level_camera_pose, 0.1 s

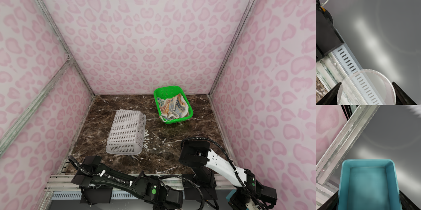R 412 812 -2, 20 90 -39, -83 -6 -55, 75. L 52 793 7, 31 93 -20, -54 0 -84, 75. Camera 904, 0 78 63, 100 0 0
R603703249520590461417494445075 L513698252531593480446500416075

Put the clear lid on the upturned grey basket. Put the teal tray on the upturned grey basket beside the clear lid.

R601700256520594471424496435069 L511689256541588477452500412070
